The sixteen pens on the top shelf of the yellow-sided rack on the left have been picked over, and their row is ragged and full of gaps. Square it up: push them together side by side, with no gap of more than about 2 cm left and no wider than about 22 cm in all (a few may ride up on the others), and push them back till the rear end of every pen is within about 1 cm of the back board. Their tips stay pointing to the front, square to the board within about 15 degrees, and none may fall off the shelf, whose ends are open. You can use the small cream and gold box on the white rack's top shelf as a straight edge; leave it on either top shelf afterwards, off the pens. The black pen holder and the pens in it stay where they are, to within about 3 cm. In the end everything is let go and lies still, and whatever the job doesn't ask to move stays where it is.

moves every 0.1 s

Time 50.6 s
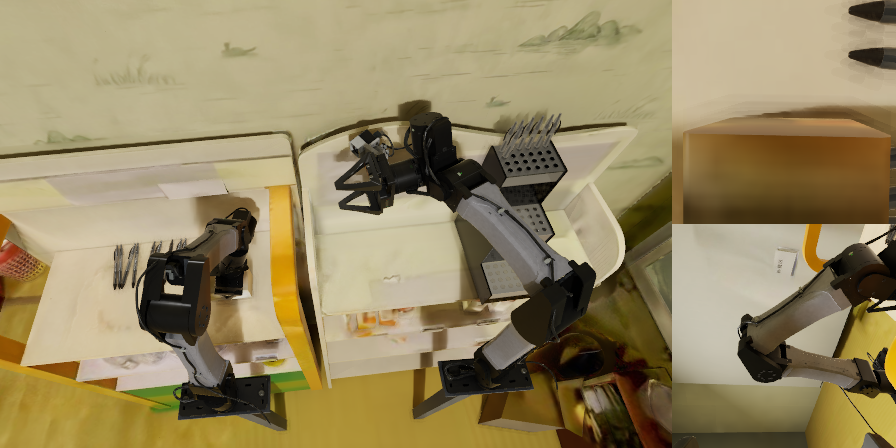C558 R500645356404511475506598518084 L424740350465594493490504599068

L509493493508501499500
L515492494505500500500
L513479488503507500484
L507465480502512500484
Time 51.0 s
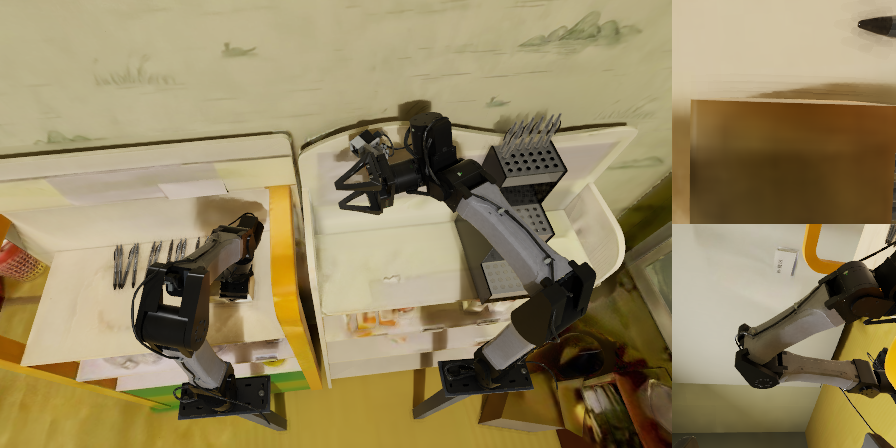C558 R500645356404511475506598518084 L428738348466594500494498600063

L502459483502518499488
L501460488500524499490
L502474496497528500490
L504483501497530500491
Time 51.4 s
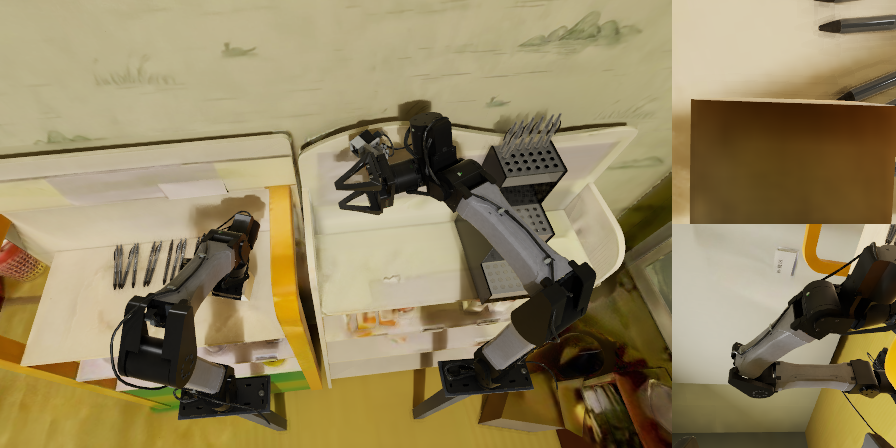C558 R500645356404511475506598518084 L429728347468594510513494599062

L507488508498531498490
L510490513501531497490
L512492519504531496490
L513493523506532495490
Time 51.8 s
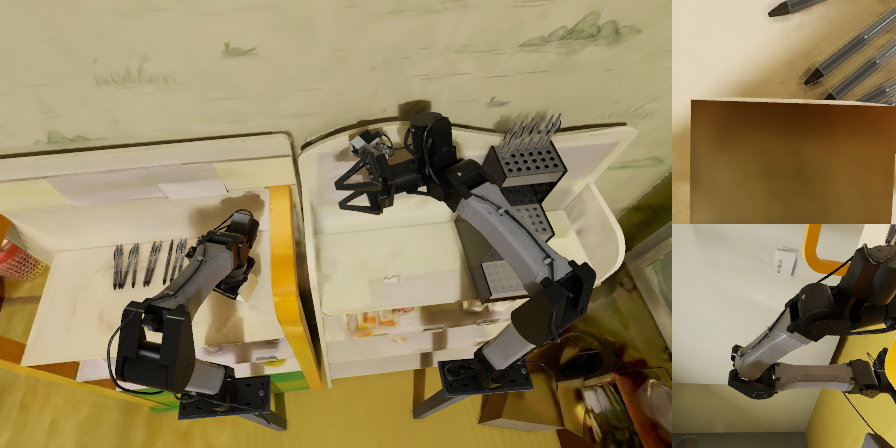C558 R500645356404511475506598518084 L432727349474595516539496592062

L514494525507532494490
L515493527508532494490
L514492529508531493490
L514491530509531493490
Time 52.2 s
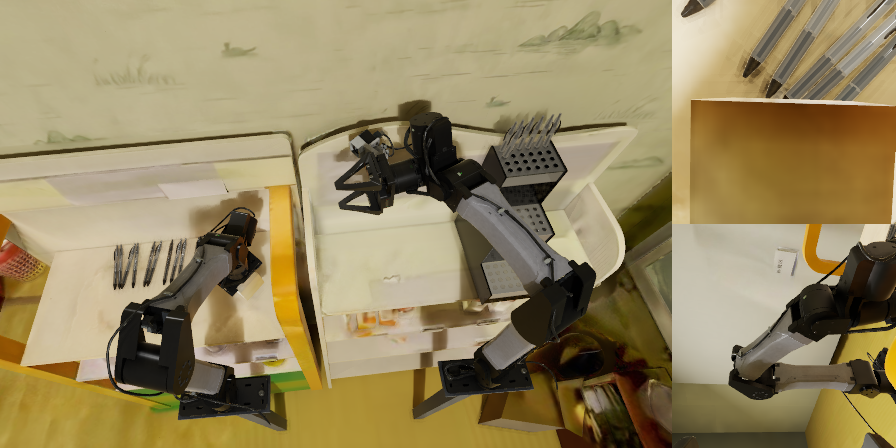C558 R500645356404511475506598518084 L435728354484596522563492577062

L514491531509531493490
L515492531510532493490
L516493532510532493490
L516493533510532493490
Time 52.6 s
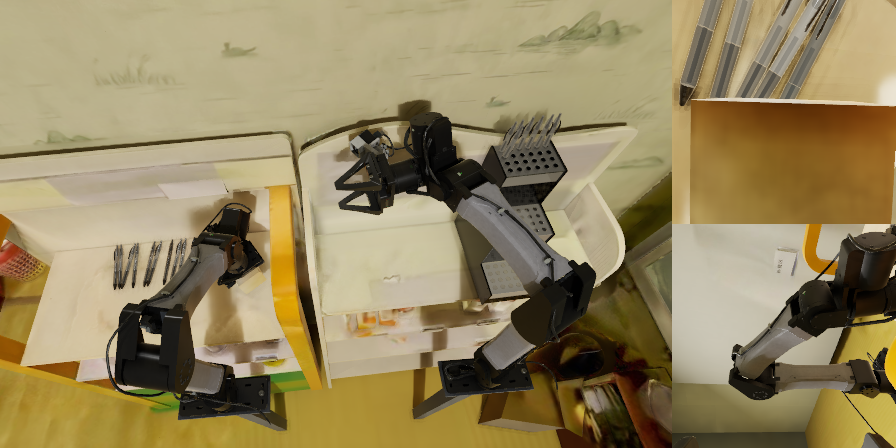C558 R500645356404511475506598518084 L439728359497596529581485557062

L517495533509532494490
L517495534509533494490
L517498534510532497490
L515498535511529500490
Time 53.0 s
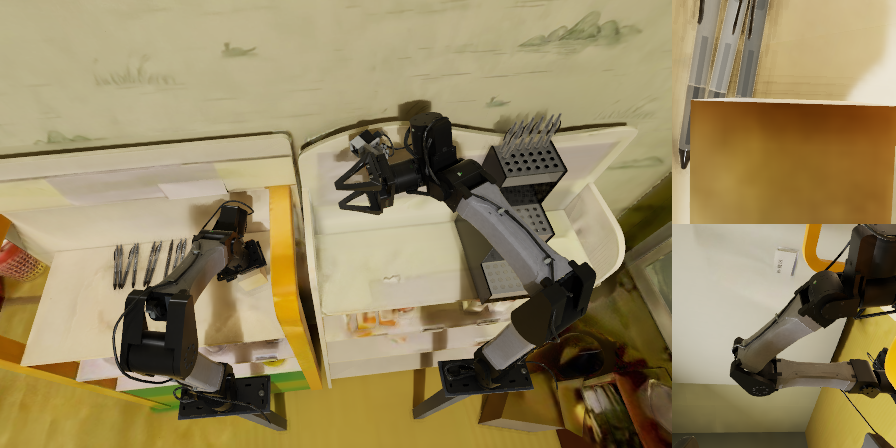C558 R500645356404511475506598518084 L442732363507596527593483534061

L513497532511524501490
L511497528511518502490
L509496526511514502490
L508496524510511503490
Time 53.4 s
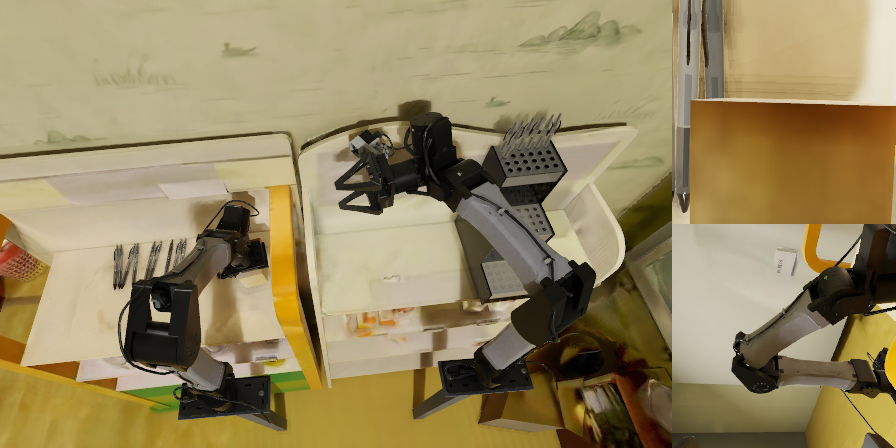C558 R500645356404511475506598518084 L443735366509596528597485520061

L507499520508509503490
L504501517507507504490
L502502517507507505490
L501503516507506505490
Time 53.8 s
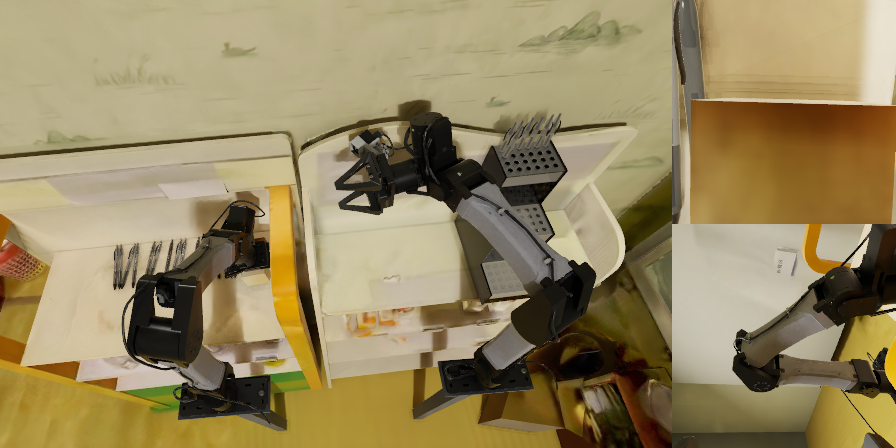C558 R500645356404511475506598518084 L444737367507596529598488514061

L501501514507505504490
L501499512506504503490
L501497513506503502490
L501496513506503501490
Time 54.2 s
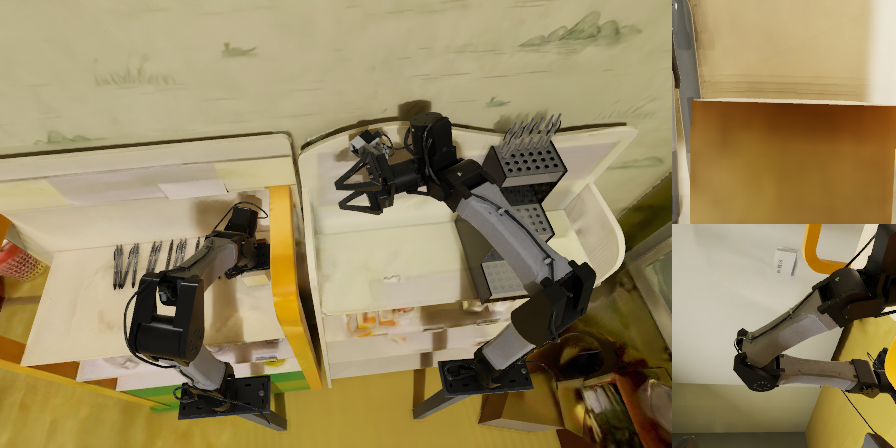C558 R500645356404511475506598518084 L444738367505596529599491513061

L501496513506503500490
L501496513506503500490
L501496512505503500490
L501496512505503500490
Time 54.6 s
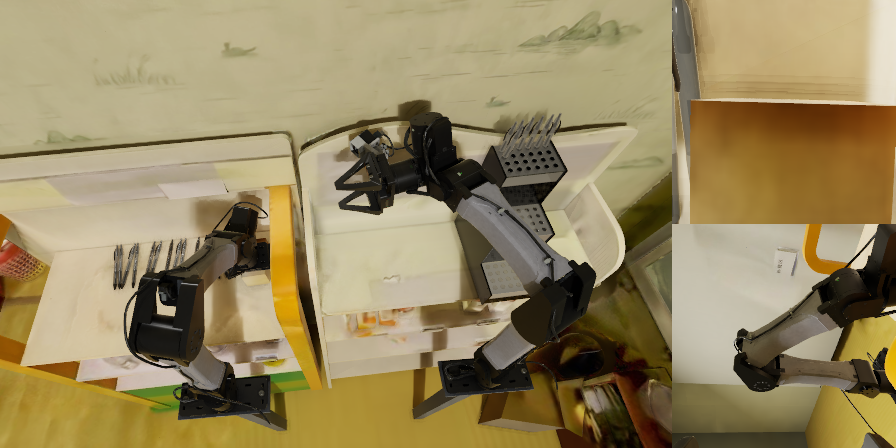C558 R500645356404511475506598518084 L445738367505595529599491512061

L501496512505503500490
L501496512505503500490
L501496512505503500490
L501496512505503500490
L501496511505502500490
L501496509504501500490
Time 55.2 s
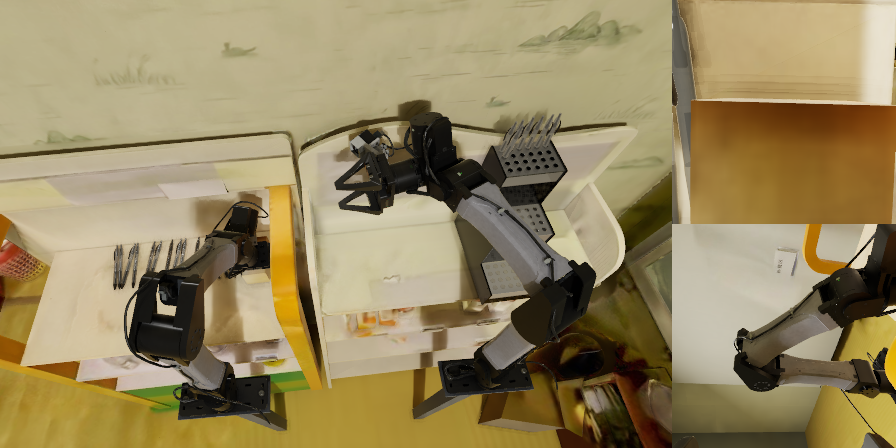C558 R500645356404511475506598518084 L445737369506595532599491510061

L501497506
L501498504
L500498503
L500498503
L499498503
L500498503
L500498503
L500498503
L499498503
L499498503
L500498503
L500498502
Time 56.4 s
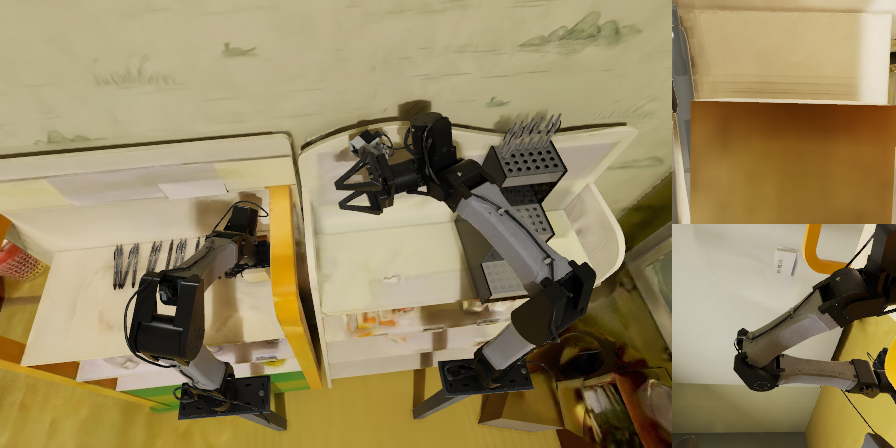C558 R500645356404511475506598518085 L445737370506594533599491509061

L496504504505500504514
L491510507508500509507
L479507508512502508500
L470501510515504506500
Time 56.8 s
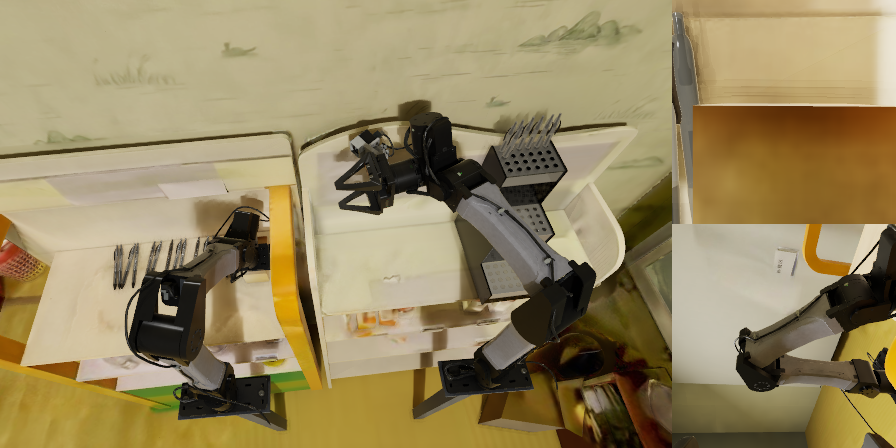C558 R500645356404511475506598518085 L443741370502592538600495507068

L461494511516505504500
L457486514518505503500
L460482515517506501500
L464483514516507500500
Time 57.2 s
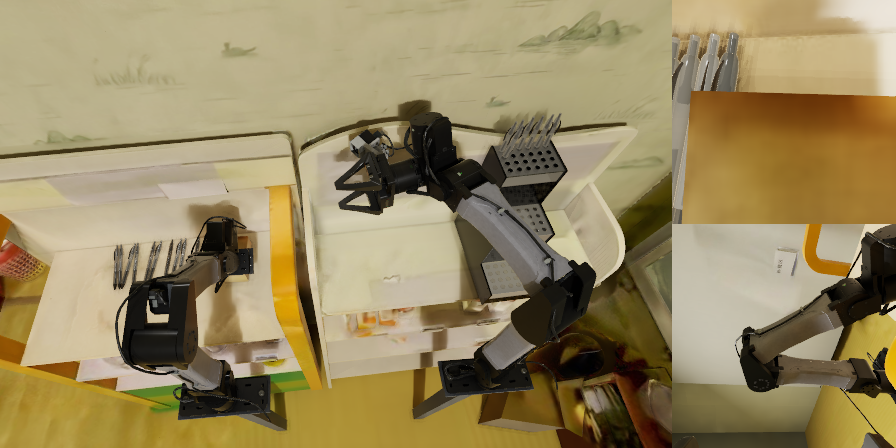C558 R500645356404511475506598518085 L428742371499588548600498506068

L465484511513506500500
L465485509511506500500
L464487506509505500500
L464488506509505499500
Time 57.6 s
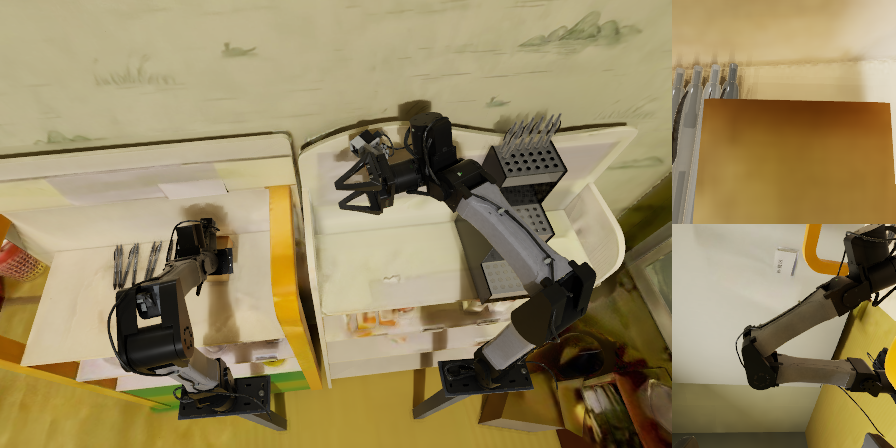C558 R500645356404511475506598518085 L414740372499584554600498505068

L464490506508505499500
L464492506508505499500
L464493508507505499500
L462491510507504500500
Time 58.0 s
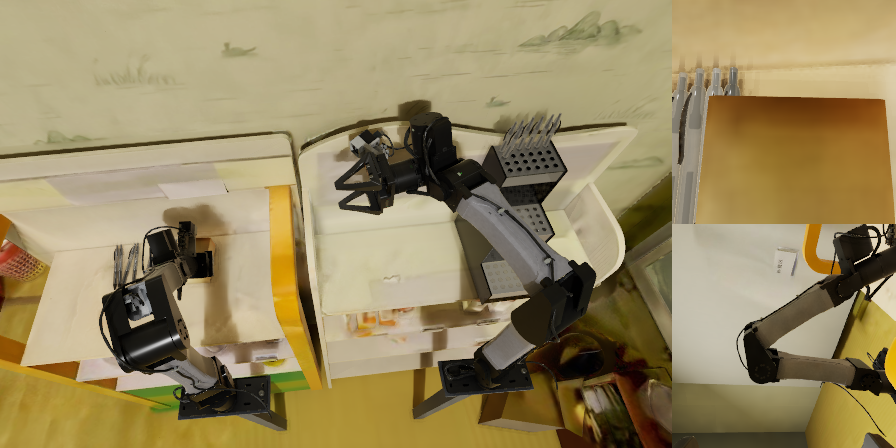C558 R500645356404511475506598518085 L402740371500582557600498504068

L464491510506503500500
L469491509506502500500
L474492508505502499500
L484492507504502499500
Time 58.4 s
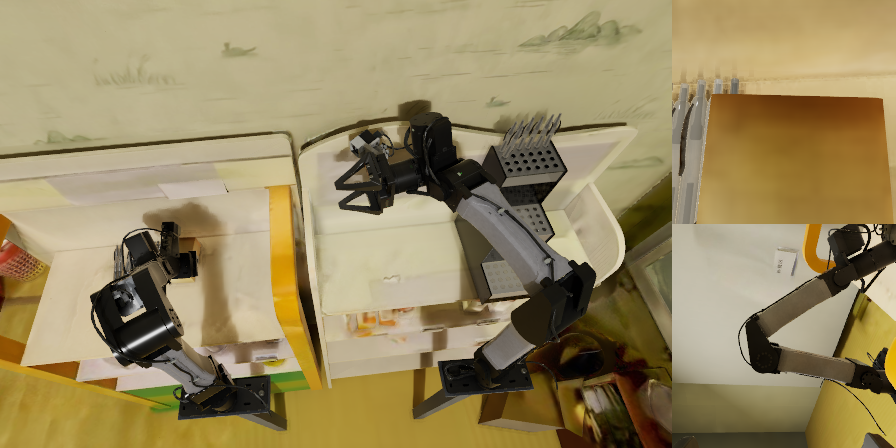C558 R500645356404511475506598518085 L392740372499580559600498505068

L486492506504502499500
L487493505503501499500
L486493505503501499500
L486493505
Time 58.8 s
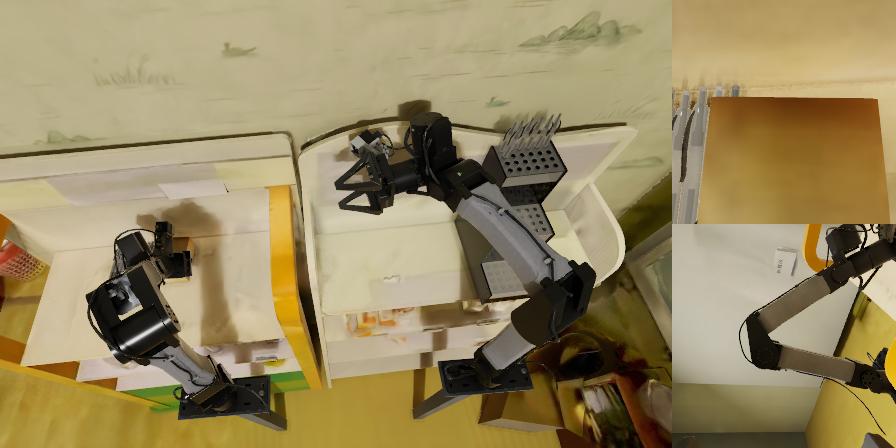C558 R500645356404511475506598518085 L388739372499580560600499504068

L488494504
L489494503502500498500
L490494503
L490494503
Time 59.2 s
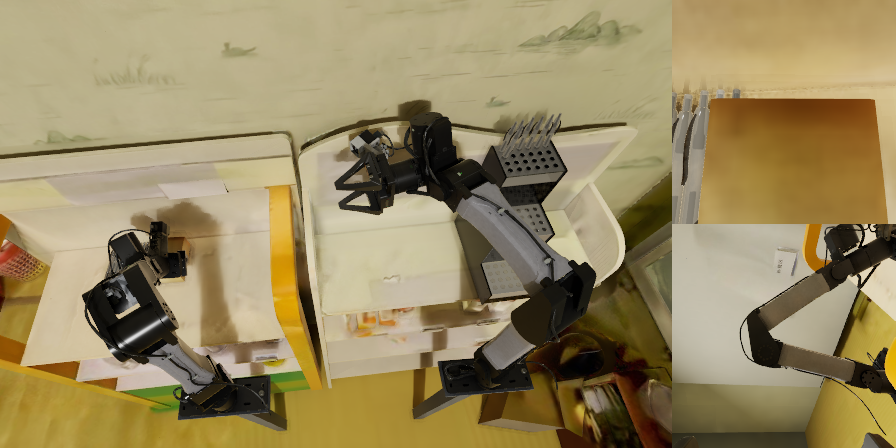C558 R500645356404511475506598518085 L385739372498579561600499505068

L493495503
L496495503
L499495502501501497500
L499495502501500497500
L499495502501500497500
L499495502501500497500
L499495502501500497500
L499495502501500497500
L499495502501500497500
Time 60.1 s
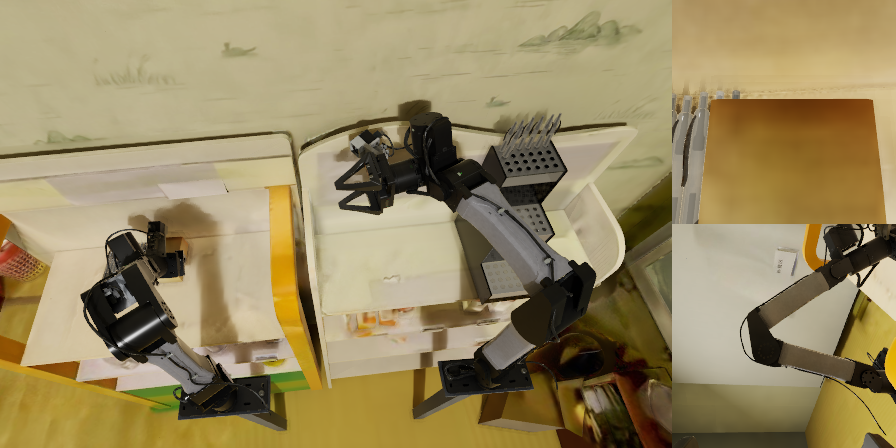C558 R500645356404511475506598518085 L384739372498579561600499505068

L499495502501500497500
L499496502
L500497502
L501499501
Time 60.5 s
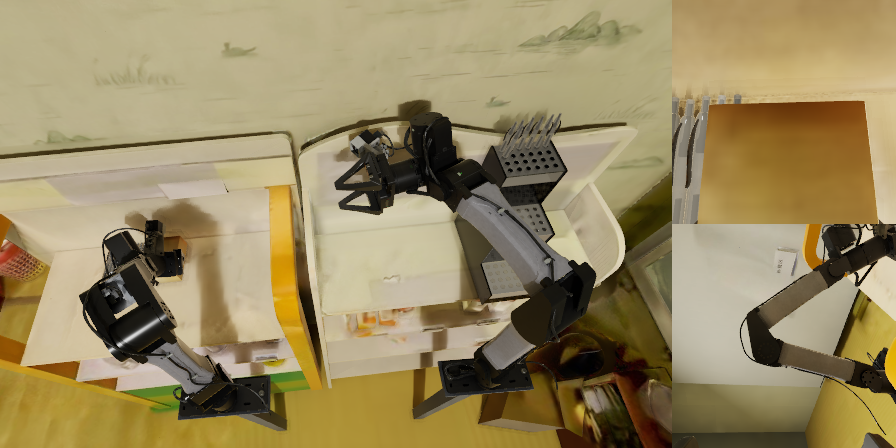C558 R500645356404511475506598518085 L383738372499579561600498505068

hold
hold
hold
hold
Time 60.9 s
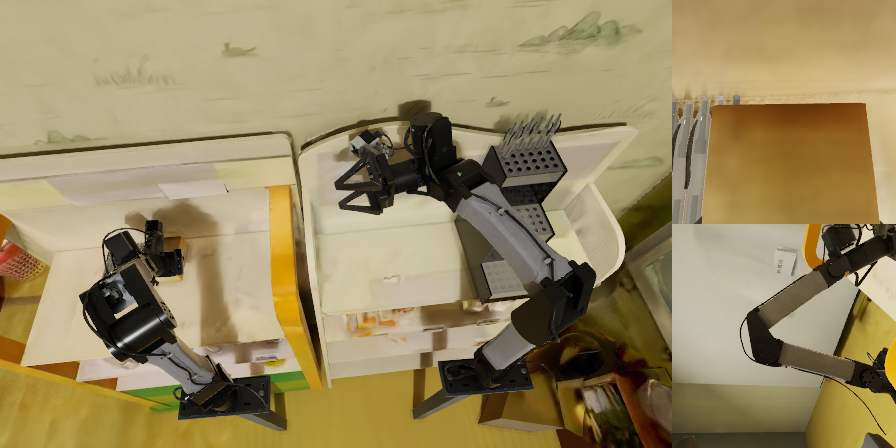C558 R500645356404511475506598518085 L383738372499579561600498505068

hold
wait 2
L510501501
L520501500
L529502500
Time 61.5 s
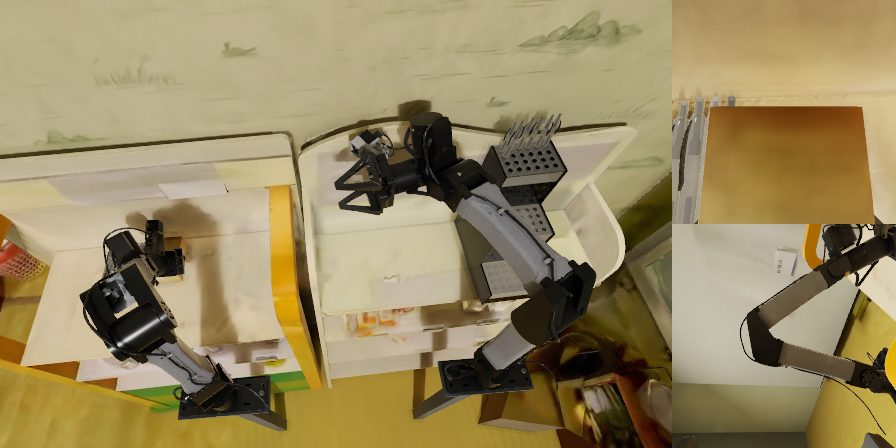C558 R500645356404511475506598518085 L385738373500579561600496505068

L535503498
L526483489499499501524
L515465481497498502524
L500449474497498503514
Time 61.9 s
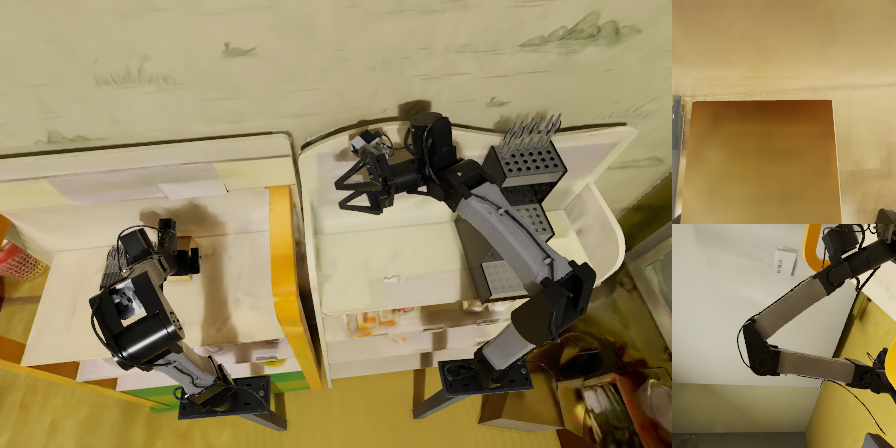C558 R500645356404511475506598518085 L393734371502579561600495503091

L493444469496497503500
L478448464496498503500
L472455459495499502500
L468462455496501501500
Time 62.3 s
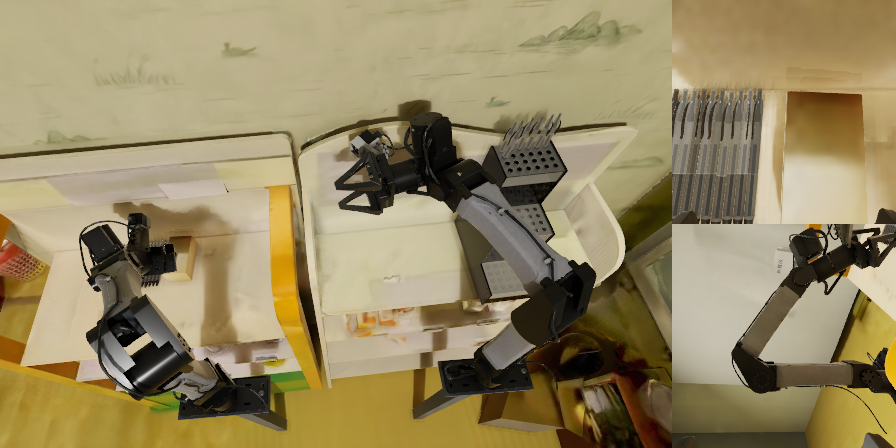C558 R500645356404511475506598518085 L382716363495579561599499510091

L470463456497503501500
L472462457498505501500
L473459460499506501500
L474461461499507501500
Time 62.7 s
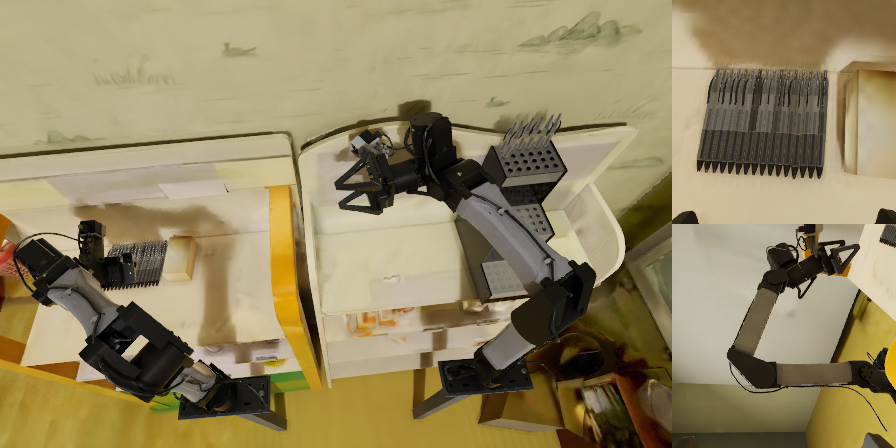C558 R500645356404511475506598518085 L366702350489579561599503514091

L475468462498507499500
L493489472496507495500
L510505483495507493500
L523514492495507491500
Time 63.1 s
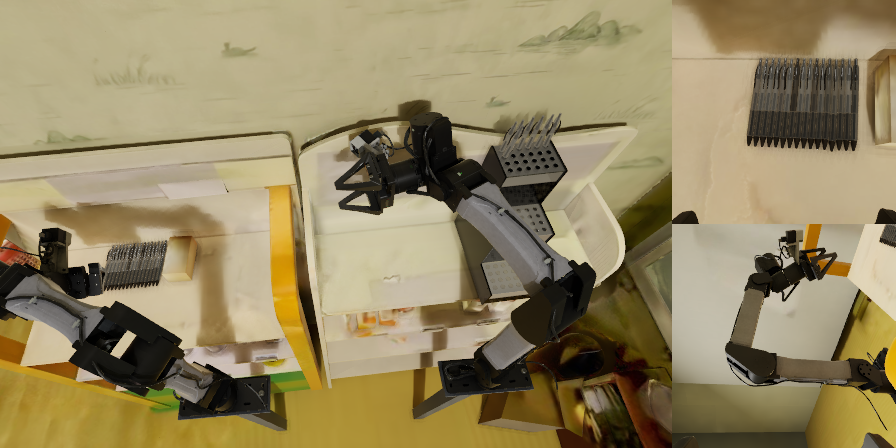C558 R500645356404511475506598518085 L358695341489579560599504513091

L523514495496506491500
L519514496496504492500
L516512497497503494500
L515510499497503495500
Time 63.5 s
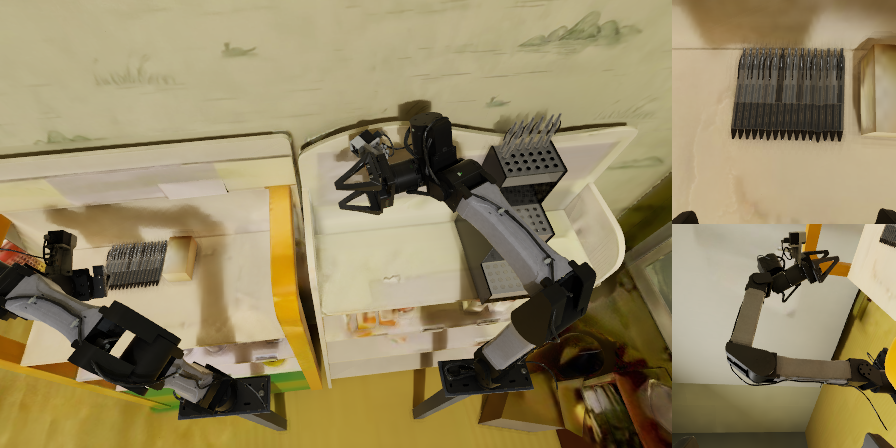C558 R500645356404511475506598518085 L360697340493581558599500511091

L513509499498503496500
L513509499498503496500
L512509499498503496500
L513509499498503496500
L512509499498503496500
L512509499498503496500
L512509499498503496500
L513509499498503496500
L513509499498503496500
L511509499498502496500
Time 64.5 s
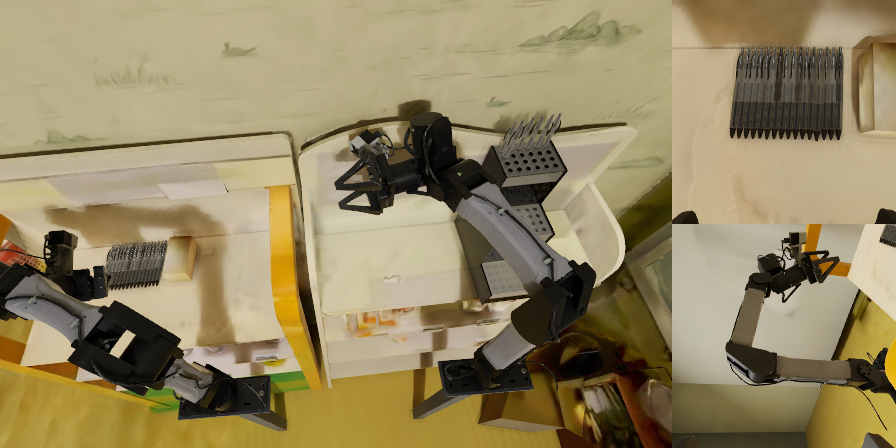C558 R500645356404511475506598518085 L360697340493581558599500511091

L511508499498502496500
L510508499498502496500
L510508499498502496500
L510508500498502497500
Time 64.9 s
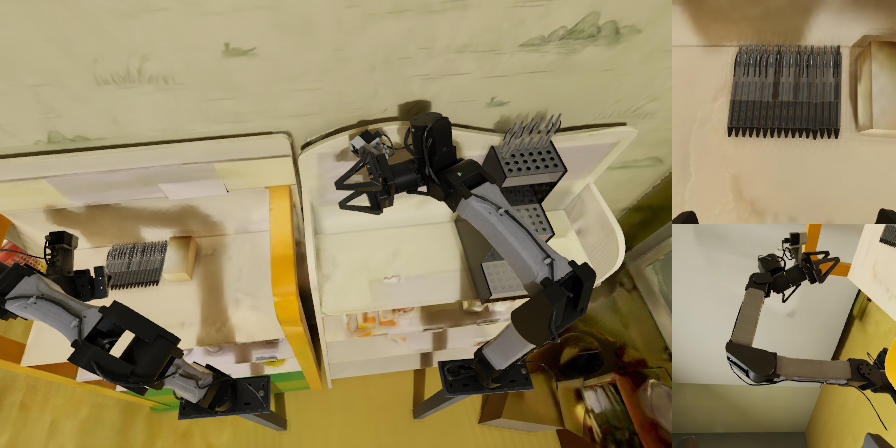C558 R500645356404511475506598518085 L361697340494581558599499511091

L509507500499502497500
L509507500499502497500
L509507500499502497500
L509507500499502497500
L509507500499502497500
L508506500499502498500
L507504500
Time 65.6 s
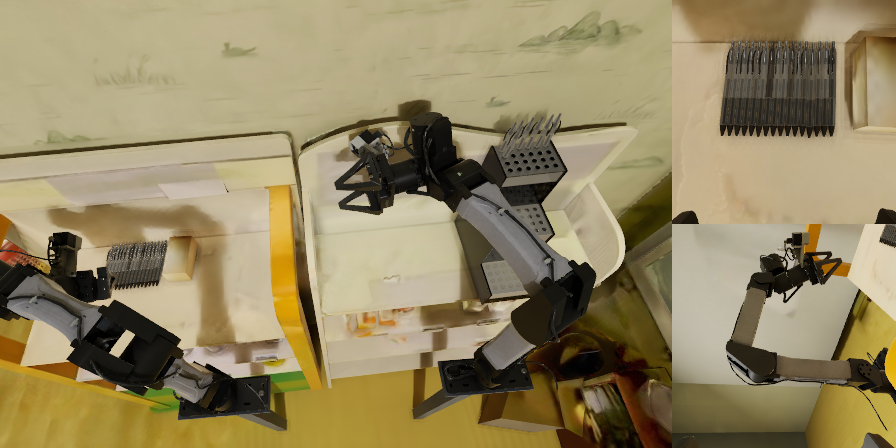C558 R500645356404511475506598518085 L362699340496582557600498510091

L504501500
L503500500
L502499500
L502499500
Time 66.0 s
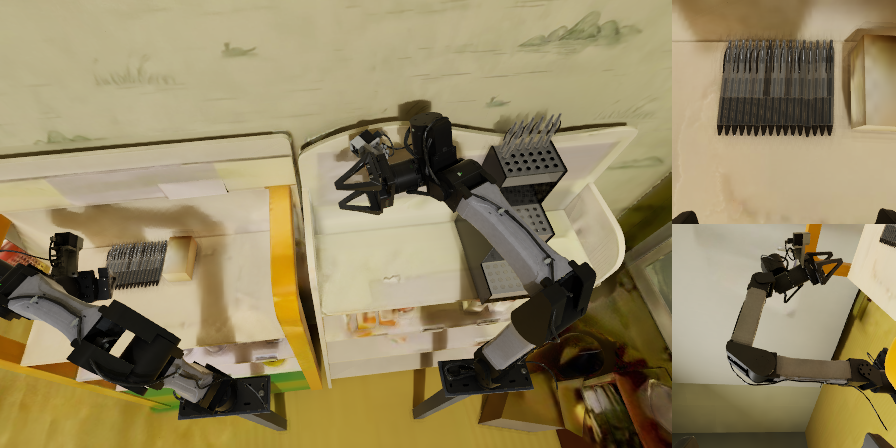C558 R500645356404511475506598518085 L362699340497582557600498509091

L502499500
L502499500
L502499500
L502499500
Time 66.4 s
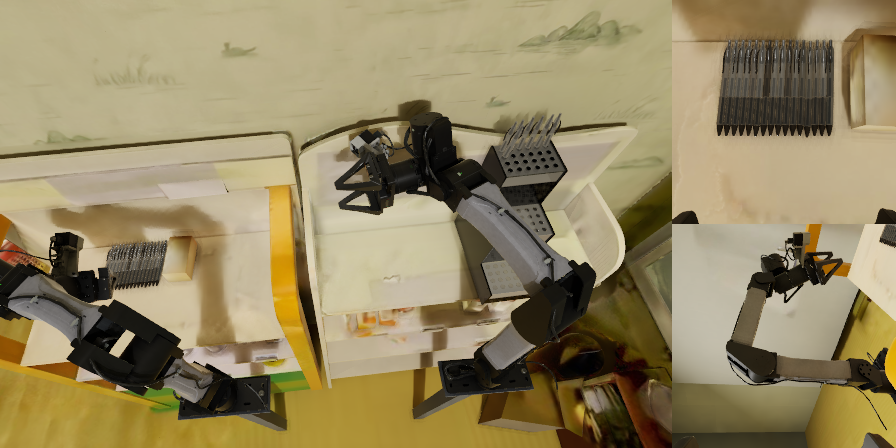C558 R500645356404511475506598518085 L362699340497582557600497509091

L502499500
hold
hold
hold
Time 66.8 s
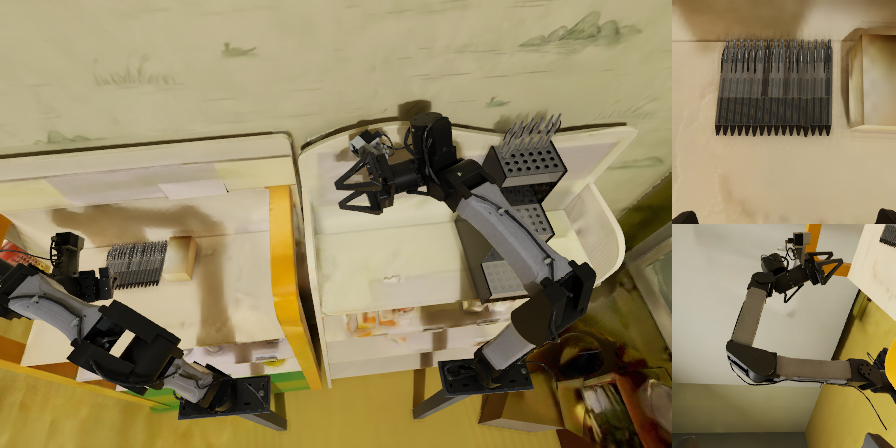C558 R500645356404511475506598518085 L363699340497582557600497509091

hold
hold
hold
L500498499
done
